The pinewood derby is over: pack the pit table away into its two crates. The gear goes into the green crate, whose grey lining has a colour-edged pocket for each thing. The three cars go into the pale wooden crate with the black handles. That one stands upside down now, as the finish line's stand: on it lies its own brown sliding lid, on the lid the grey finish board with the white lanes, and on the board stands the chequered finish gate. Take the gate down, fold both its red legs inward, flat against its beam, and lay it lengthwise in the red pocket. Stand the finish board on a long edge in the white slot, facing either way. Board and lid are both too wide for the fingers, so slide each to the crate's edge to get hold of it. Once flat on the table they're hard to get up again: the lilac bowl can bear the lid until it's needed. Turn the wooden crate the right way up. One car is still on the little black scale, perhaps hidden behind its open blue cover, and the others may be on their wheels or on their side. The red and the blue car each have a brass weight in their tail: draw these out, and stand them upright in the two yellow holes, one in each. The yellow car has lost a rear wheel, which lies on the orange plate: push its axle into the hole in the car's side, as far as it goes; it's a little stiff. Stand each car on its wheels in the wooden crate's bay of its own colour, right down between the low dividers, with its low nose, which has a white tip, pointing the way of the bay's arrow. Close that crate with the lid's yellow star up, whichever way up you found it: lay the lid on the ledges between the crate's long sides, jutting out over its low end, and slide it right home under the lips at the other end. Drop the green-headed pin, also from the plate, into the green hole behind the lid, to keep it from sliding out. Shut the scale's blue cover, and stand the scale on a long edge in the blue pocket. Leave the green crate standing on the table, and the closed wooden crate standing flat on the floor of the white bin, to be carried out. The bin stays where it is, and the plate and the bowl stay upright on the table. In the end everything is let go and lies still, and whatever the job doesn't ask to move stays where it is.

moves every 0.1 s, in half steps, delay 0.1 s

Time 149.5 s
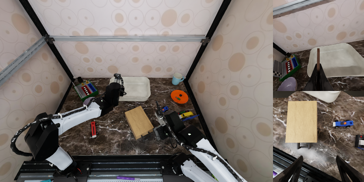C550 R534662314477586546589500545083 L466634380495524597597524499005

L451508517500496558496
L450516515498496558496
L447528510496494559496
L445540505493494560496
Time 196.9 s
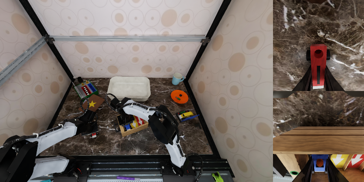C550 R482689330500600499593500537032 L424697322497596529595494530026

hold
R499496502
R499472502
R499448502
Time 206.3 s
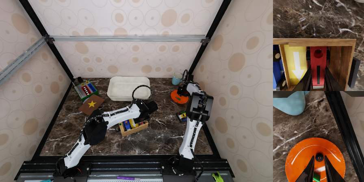C550 R600693403515591540594499467026 L506689340495596528593494536026

R500500500500502500474 L502500501498500499507
R498500499500502500491
hold
hold
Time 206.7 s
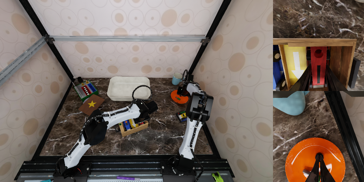C550 R600693403515590540594499467004 L506689340495596528593494536033

hold
L502496499
R491472493500502506497 L502496499
R483444487501502511497
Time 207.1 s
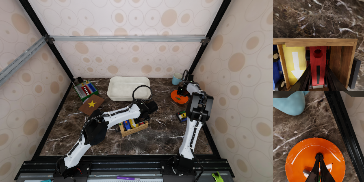C550 R600693403515591540594500466004 L506689340495596527593494536033

R476422483502504513497
R458408473507506521497
R443392465509508527497
R438394462512508530497
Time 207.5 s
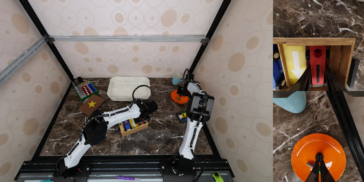C550 R597689400510592538593506463004 L506689340495596527593494536033

R421402448508510538497 L500470500
R408416436506510545497 L500438500
R403426433501510548497 L502418492
R404426435501510548497 L499416481
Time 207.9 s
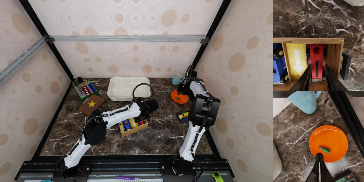C550 R588676394497591542588522458004 L507684340496596528593493536033

R421434448501510542497 L493436475
R422438446499510541497 L471442463500500494511
R418442443496510543497 L456442456504498480511
R424448445495506538497 L451440459506498473507
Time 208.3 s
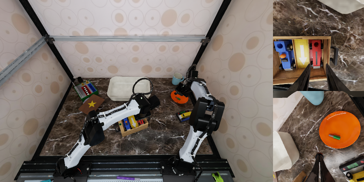C550 R578669387482588543579539453004 L505676337496596526593495536040

R421442442495506540497 L476410476515496454500
R419440440494506544497 L491406487520496443500
R427448444493506540497 L495430490516496452500
R421446440492506541497 L499442498516496452500
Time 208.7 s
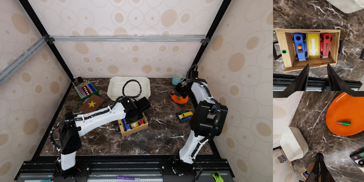C550 R568662380468585542567552447004 L495666329511595529591479535043

R416446437490506543497 L509446505517496449500
R425452441489504538497 L509456505515496456500
R423448441488504540497 L518448511516496451500
R420448438486504542497 L526444518517496447500
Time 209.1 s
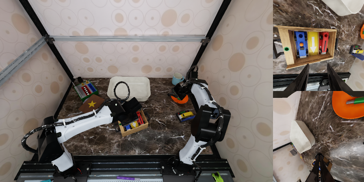C550 R559657375456580540555560442004 L494662328526591533586463534043

R428456438487504538497 L522454517516496452500
R423454436485504539497 L526448520517496449500
R419452433482504543497 L533444522518498445500
R430458440483502537497 L527448520516498451500
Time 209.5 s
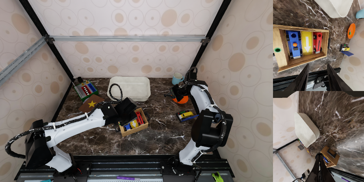C550 R551653369446575538544563436004 L495660329539585536579449534043

R426458437480502540497 L531442523519498447500
R424456432480502542497 L537438525521498441500
R432462439481500536497 L531442521519498449500
R427460435479500538497 L535434524520498445500
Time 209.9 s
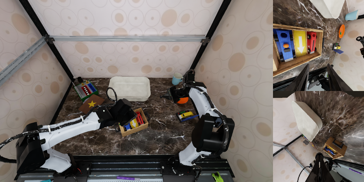C550 R542649363435569533532563430004 L497660330552576540569436533043

R425460435476500541497 L538426527521498440500
R436468440479500536497 L529430523520498445500
R432464439479500538497 L531426523523498442500
R428460440478500541497 L535418524524498438500
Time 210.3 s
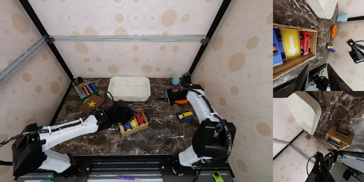C550 R532646355425561526520558421004 L500658332564563543555423531043

R438464447482498534497 L529420521522500446500
R459470463490498526497 L529416523523498440500
R481474480498498516497 L530410525527498435500
R488482484501498513497 L530416525528498431500
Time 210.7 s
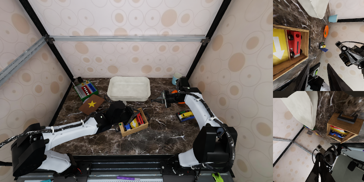C550 R526644351419555522513554417004 L502656334573550547541413528043

R488482482502496509497 L532416526527500429500
R488484482502496509497 L534414528527500427500
R492486483502496507497 L532412526528500425500
R493492488501496504497 L529406523530500423500
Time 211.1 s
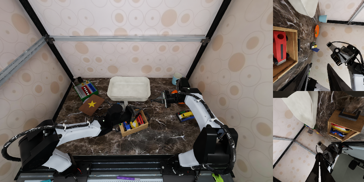C550 R525642350418552522511554417004 L507654338581529550519405523043

R495498495 L526400518531500421500
R497502497 L521400514529500435500
L516402509524500451500
R501504498 L513402504521500462500
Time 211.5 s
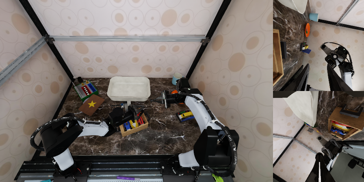C550 R525641349416550522511555417004 L512654342585508553498402519043

R502504499 L513404506521500469500
R502504499 L515418506518500474500
L513434504515500477500
L515440504514502481500
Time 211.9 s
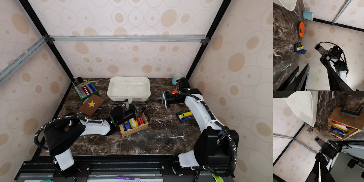C550 R525641348416550521512555417004 L514649344585500553491402515043

L512442501514502481500
L507440498514500481500
L504446495511502482500
L502448492511502482500
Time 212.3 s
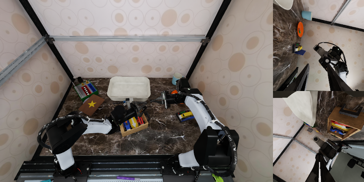C550 R524641348416551521512555417004 L516648345585499553490402514043

L502448492511500482500
L502446492511500482500
L502448494511500482500
L499454498511500484500
L496462501510498488500
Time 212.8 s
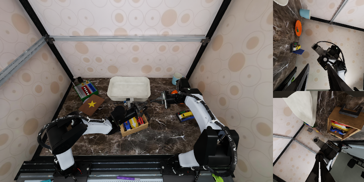C550 R524641348416551521512555417004 L517645344585494552486402512043

L496474501506498493500
L496484501
L498490499
L498492499
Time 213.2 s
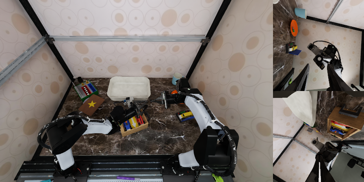C550 R524642348416551521512554417004 L516642345585491552483402510043

L498492499
L498494499
L498494499
L498494499
L500494500
L500498500
hold
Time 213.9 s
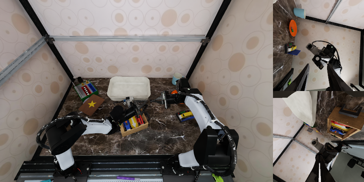C550 R524642348416551521512554417004 L516641345584490553482402509043

L500506500
L500506500
L500506500
L500506500
L500506500
L500504500
hold
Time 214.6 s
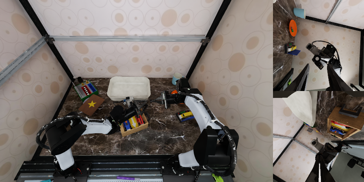C550 R524642348416551521512554417004 L516641345585490553483402510043

hold
hold
hold
L509500505500500500493
L517500507500500500493
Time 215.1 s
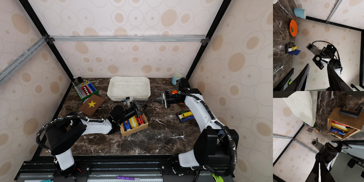C550 R524642348416551521512554417004 L516641345585491553483402510042

L522498510500500500495
L521506508
L521520508
L520530510495500505500
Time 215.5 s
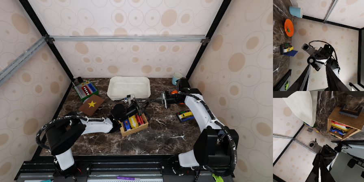C550 R524642348416551521512554417004 L518637346584487552480402508037

L524534511494500507500
L525534513492500506500
L524534511492500506500
L521532506495500505500
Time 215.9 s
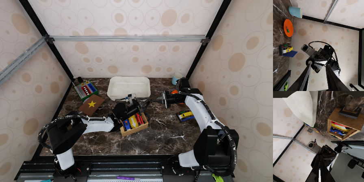C550 R525642349417552522512555417004 L520637347584488553481402508037

R495498496 L518532503495502505500
R493498496 L517530499495502505500
R493498496 L517530499495502505500
R493498496 L515530498495504505500
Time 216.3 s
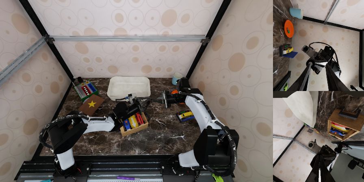C550 R526642349417552522512555417004 L520637348584489554481402508037

R493498496 L516530496495504503500
R495498496 L516526496497504503500
R493498496 L512520493
R493496496 L509508490
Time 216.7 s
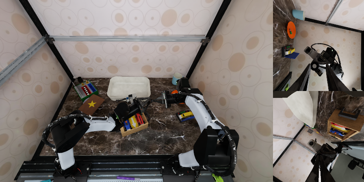C550 R525642349417552522512555417004 L521640349583491555483402510037

L502498494
R510502503 L492496506
R509504505 L491496510
R508504502 L491496508
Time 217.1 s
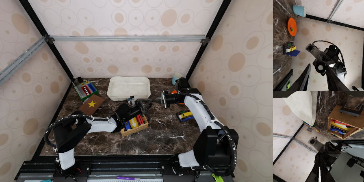C550 R523641348416550520513555417004 L523641346585492552484402511037

R508504502 L494496507
R506504502 L495496505
R504504501 L495496505
L495496505
L497496503
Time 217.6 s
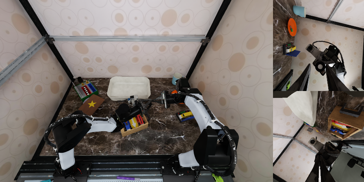C550 R524641348416550521512555417004 L523641347585492552484402511037

L498496501
L498496499
hold
hold
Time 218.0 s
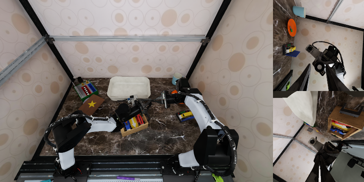C550 R524641348416550521512555417004 L523641347585491552483402510037

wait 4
L496500499
L494502500
L494502500
L494502500
L494502498
L497504497
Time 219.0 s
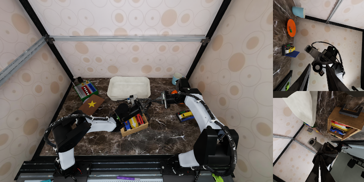C550 R524642348416551521512554417004 L522641348584491553483402510037

L497502497498500501475
L499498498500500500475
L498496499500500500487
L498498499500500500492
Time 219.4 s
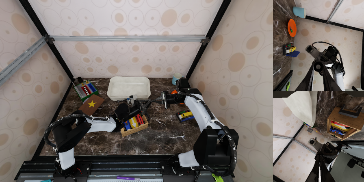C550 R524642348417551521512554417004 L522641348584491553483402510021

L498498499500500500492
L498498499500500500492
R499498502502500501523
R499498502502500501523
R499498502502500501516
hold
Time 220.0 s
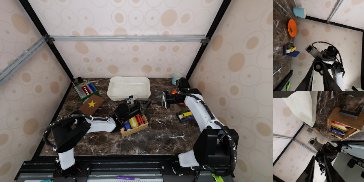C550 R524642348417551521512554417025 L521641347584491553483402510021

hold
hold
R527488493499500498500
R555478489
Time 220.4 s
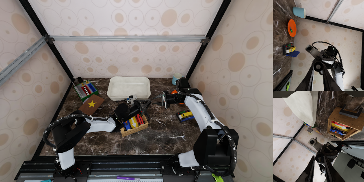C550 R525642349417551521512555417025 L521641347584491553483402510021

R573468485497502495500
R573486483494500484509 L495498503505506512490
R569512478486496475509 L488494505512510524490
R552526479484496475505 L486492504513510527490
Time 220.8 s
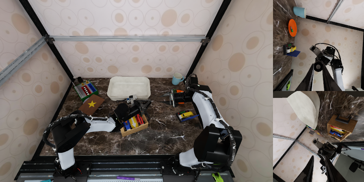C550 R538639349421556525512555417033 L520641348586494551487401510021

R559540482482498470500 L485488502516512532490
R565544483481500463500 L490494499519516537490
R558532487484500468500 L496502499515514534490
R563534491485500466500 L493498502517514534490
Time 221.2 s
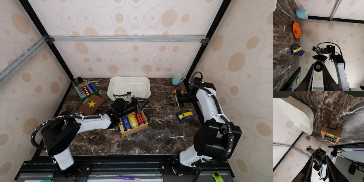C550 R546644349429567522517548414034 L517639349588501547499400505021

R570538489481500463500 L491498502518516538490
R559532490484500468500 L492498500515514534490
R563536489483502466500 L489492501519516535490
R570540489482502462500 L487496501520518539490
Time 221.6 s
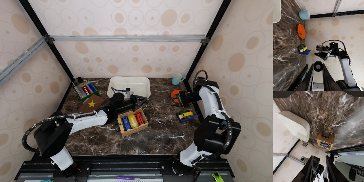C550 R557650349442579519523539411034 L515638350590513542516401497021

R561532490484502468500 L492500500515516534490
R569534493483504466500 L487498501517516536490
R573536492482504462500 L486500498518518538490
R562530493484502468500 L488500497515514534490
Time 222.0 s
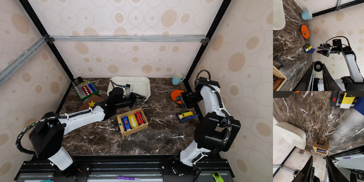C550 R565654349454587516526531409034 L513638350590523538529405489021

R569532493483502464500 L484498498517516534490
R576536495484504462500 L482500497518518538490
R567528498487504467500 L485500500513516533490
R573532498485504465500 L481498501515516535490
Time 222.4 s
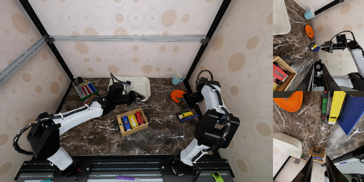C550 R574660349468594511528521406034 L510636351588534534542412480021

R581534500484504460500 L477508500516516540490
R568526501487504465500 L482512497513514535490
R573532500486504463500 L482512499514514537490
R573532500488504463500 L479520500512514539490
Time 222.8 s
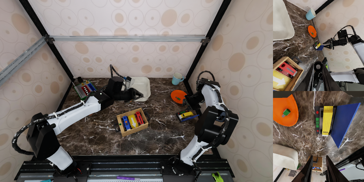C550 R584665350482598506529511405034 L508633351584543532552420470021

R571532499487506465500 L480520505512512539490
R553538496489504474500 L481526509509510534490
R535542493490504483500 L485540508505508533490
R522544490491502487500 L487546509502506530490
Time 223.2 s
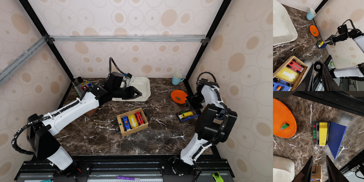C550 R592670351495600504529505404034 L505630351581551531559430461021

R517540490492502491500 L489542509501506527490
R514534494492502491500 L491534510502504523490
R514528494494502492500 L493530510503504520490
R513526491493502494500 L493530510501502517490
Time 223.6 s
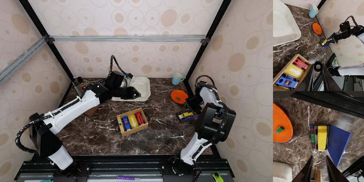C550 R593675351498600503528503404034 L504631351577557529564436458021

R511526491491502493500 L495530511501502517490
R511526491491502493500 L497526512501502517490
R509524490491502493500 L496526513500502515490
R508518488491502495500 L499526512499502512490
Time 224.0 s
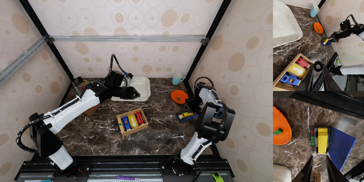C550 R594678351499600503528503404034 L503631351575559529566439456021

R508512488493502496500 L499528510499500512490
R506508487493502496500 L501528511497500510490
R506508487491502495500 L501528511497500510490
R506506487491502495500 L502524509498500508490
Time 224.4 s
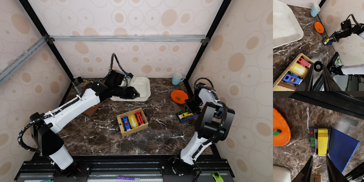C550 R594679351499600503528503404034 L503632352573561529567441455021

R503506488492502498500 L499516504
R501504490494502498500
R500500492 L500496500
R500500494 L502494501
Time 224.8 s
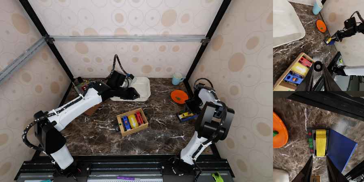C550 R595680350501600501528501404034 L503635352571564528569443456021

R499500496 L502494501
hold
hold
hold
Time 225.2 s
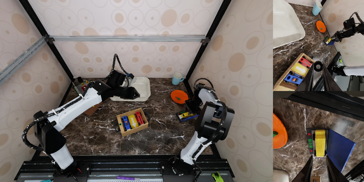C550 R595680350501600500527500404034 L503635352572564529569443456021

hold
R498516499
R496530499
R498534501
R500532508
R502526513505498497500
